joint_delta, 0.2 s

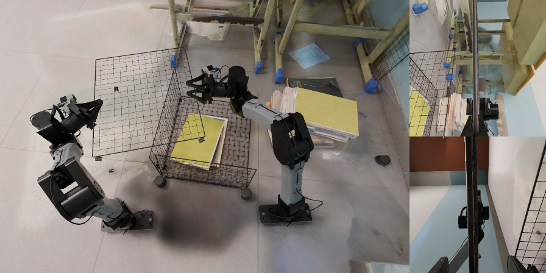R joints 25 117 85 32 -59 90, 431 48 282, 11 99 -1, -1 -1 -100, 56. L joints 36 87 48 40 76 -90, 379 377 284, 75 -66 0, 1 1 100, 3. Camera -128 19 960, 46 -3 -89, -5 -100 0

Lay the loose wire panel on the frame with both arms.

R500500500500501500499 L500500500500500500497
